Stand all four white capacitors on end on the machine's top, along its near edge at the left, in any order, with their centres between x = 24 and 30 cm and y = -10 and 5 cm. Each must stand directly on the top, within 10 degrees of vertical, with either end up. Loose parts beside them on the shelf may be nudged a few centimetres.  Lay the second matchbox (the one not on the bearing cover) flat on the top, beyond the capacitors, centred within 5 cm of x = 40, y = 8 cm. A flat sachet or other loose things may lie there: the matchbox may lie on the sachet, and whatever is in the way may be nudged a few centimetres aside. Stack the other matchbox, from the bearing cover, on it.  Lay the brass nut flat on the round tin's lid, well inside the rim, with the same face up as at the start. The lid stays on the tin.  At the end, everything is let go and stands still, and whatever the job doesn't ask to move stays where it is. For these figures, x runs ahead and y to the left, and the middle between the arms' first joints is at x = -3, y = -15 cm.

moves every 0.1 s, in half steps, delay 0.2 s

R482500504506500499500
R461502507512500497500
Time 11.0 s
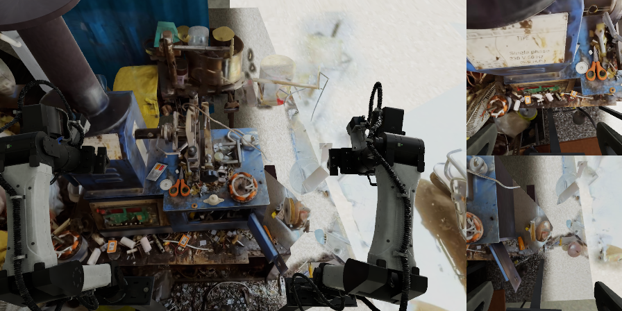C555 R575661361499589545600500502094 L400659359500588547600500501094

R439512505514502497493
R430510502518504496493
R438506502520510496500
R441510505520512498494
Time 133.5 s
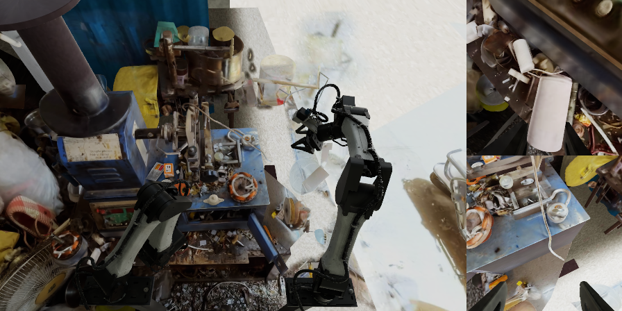C555 R551694409428565527535500594067 L415774337451577540569507572032

L483432492466544541490
L482432496466544541490
L484434505468544541490
L485434509468544541490
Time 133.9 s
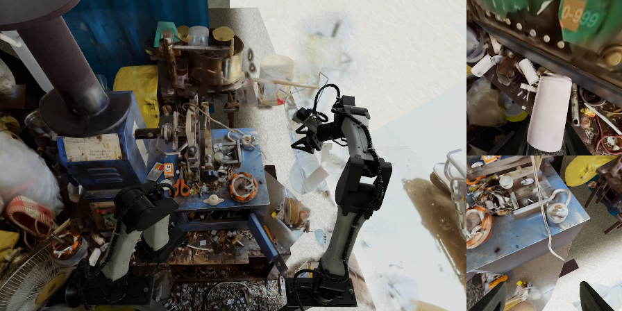C555 R551694409428565527535500594067 L415763338448574542580525555032

L489434515468544539490
L490434519470542540490
L494436524470542540490
L496436528472542540490
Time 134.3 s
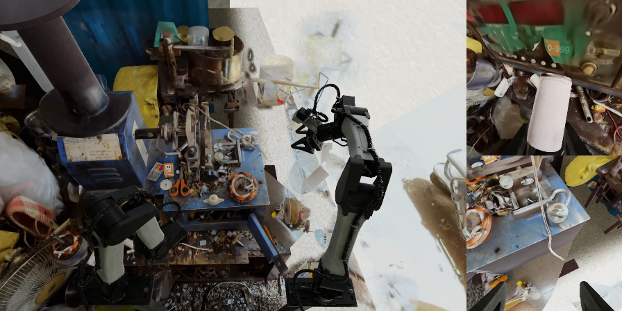C555 R551694409428565527535500594067 L415753340446571546584542534032

L501436532475542538490
L507436537475542536490
L511438539477542536490
L513440539477542536490
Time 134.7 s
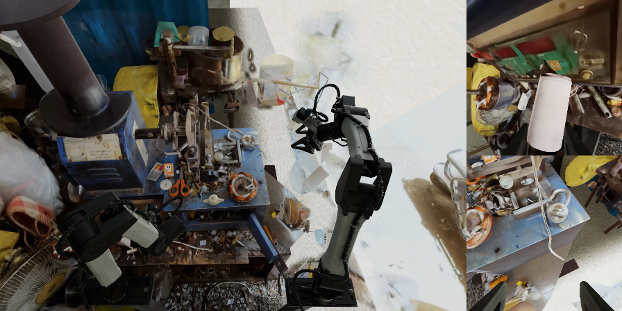C555 R551694409428565527535500594067 L414743344445567550580560508032

L515442539477542536490
L517444540477540536490
L523444540479540536490
L525446540481542534490
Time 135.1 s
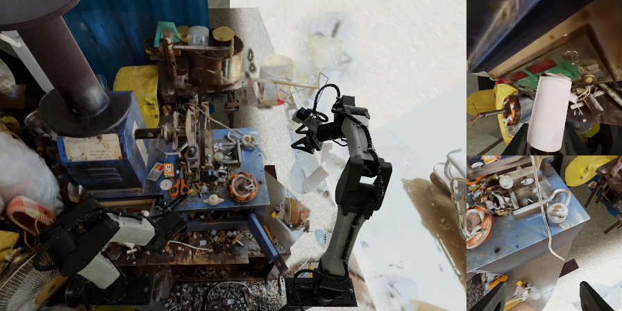C555 R551694409428565527535500594067 L416735347445563554568572485032

L525446538481542534490
L527446539481542534490
L530444541481542532490
L532444541483542533490
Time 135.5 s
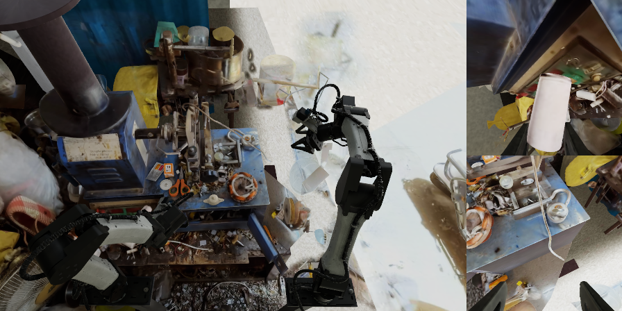C555 R551694409428565527535500594067 L417730350445560558553579468032

L535444539483542533490
L535444537483542533490
L537446537483542533490
L539446538485542533490
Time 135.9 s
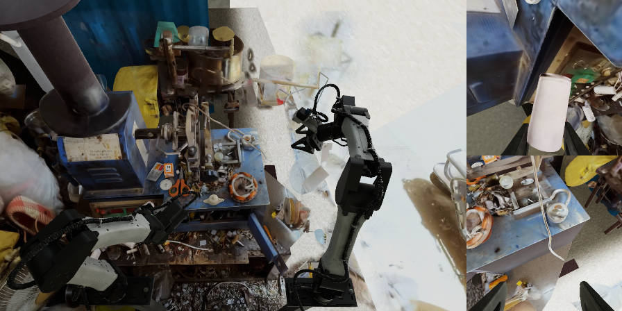C555 R551694409428565527535500594067 L420724353448558563528581449032

L543446540487542531490
L547448540487542529490
L554448545490542527490
L562448548494542524490
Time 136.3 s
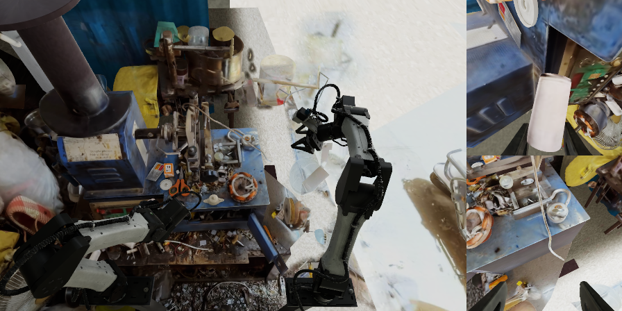C555 R551694409428565527535500594067 L422720355450556567506579439032

L562452546494542524490
L564454544492542523490
L566456544492542521490
L570460544492544521490
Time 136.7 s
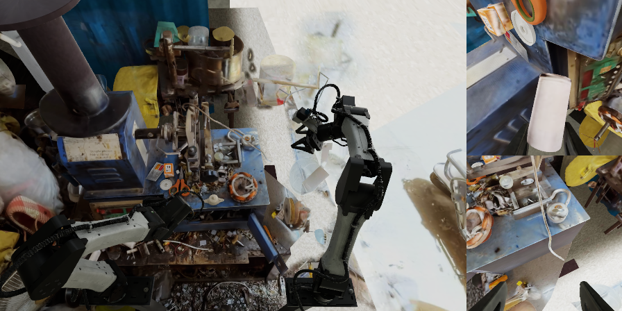C555 R551694409428565527535500594067 L427717357455555570480570432032

L571468542490544521490
L573474541488546523490
L574472543488546521490
L579474541486546521490
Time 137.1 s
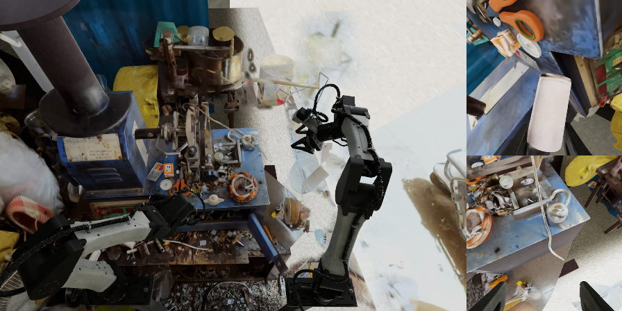C555 R551694409428565527535500594067 L432714360460554574453558433032

L575480539486546521490
L573484535484546523490
L556496529482542524490
L544502526482538524490
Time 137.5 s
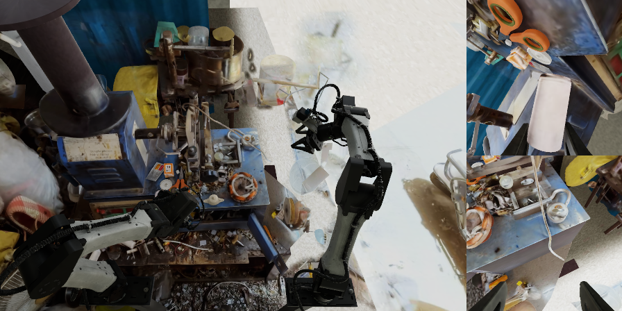C555 R551694409428565527535500594067 L436712362465554576435544438032

L534508527486530519490
L526510526491522511490
L520512526495516506490
L514514523496512502490
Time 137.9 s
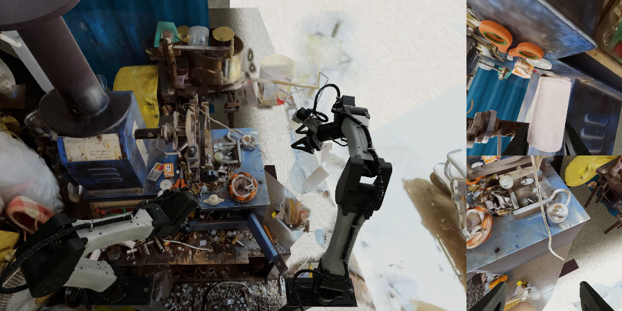C555 R551694409428565527535500594067 L438713362467555576421528446032

L510518523496508498490
L512520525499506494490
L514520527499506492490
L518514524499504490490
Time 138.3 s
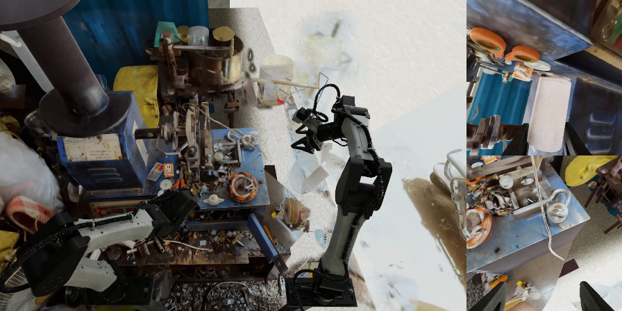C555 R551694409428565527535500594067 L437715363466555576418523447032

L520508522501504490490
L522504520501504490490
L522504520501504490490
L522506518501504490490
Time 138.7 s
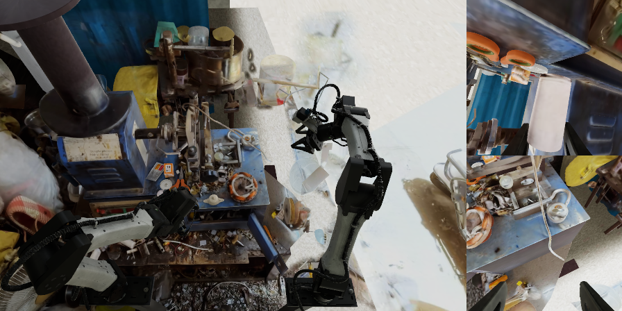C555 R551694409428565527535500594067 L436716364466555576418522447032

L522506518501504490490
L522504518501504490490
L520504518501504490490
L520506518501504490490
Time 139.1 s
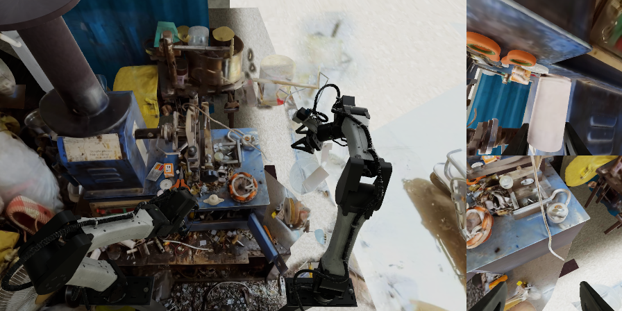C555 R551694409428565527535500594067 L436716364466555576418523448032

L520506518501504490490
L520506518501504490490
L520506518499504490490
L520506518499504490490
L520506518499504490490
L520506518499504490490
L520506518499504490490
L520506518499504490490
L519502516501504492490
